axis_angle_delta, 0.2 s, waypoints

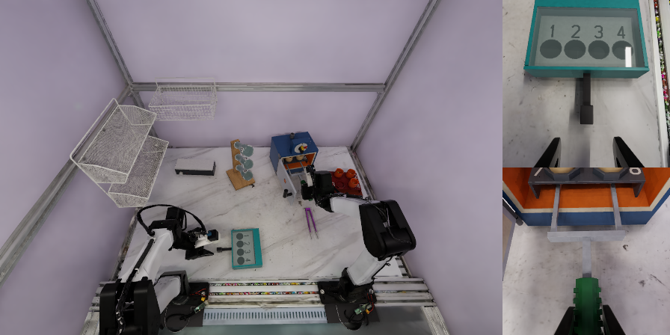R 429 -217 56, 72 15 -68, 21 -98 0, 23. L 144 204 63, 4 -64 -76, -100 -7 0, 42. Camera -120 54 882, 63 -1 -78, -1 -100 1

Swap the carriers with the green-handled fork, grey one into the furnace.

right position: -3.4 -0.7 0.4; rotation: 0.57 -0.82 -0.05 1.0; gripper: 0.8
left rotation: 0.88 -0.15 -0.45 0.2; gripper: 4.2
